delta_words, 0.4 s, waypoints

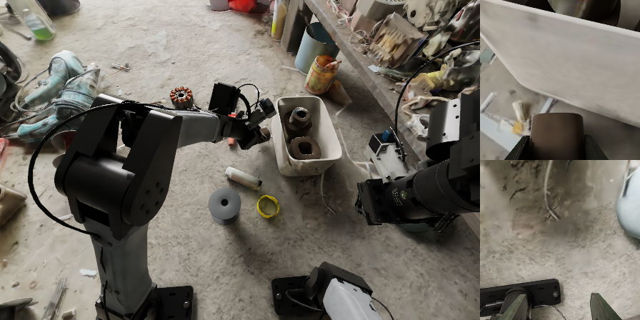R 265 356 104, 13 98 14, 99 -14 1, 52. L 82 503 381, 72 62 31, 40 -1 -92, 42. Camera 550, 3 87 49, 100 -3 0

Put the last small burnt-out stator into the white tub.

R right 0 tipaway 0 open 1 L right 5 up 159 near 26 tipaway 5 cw 5 close 42
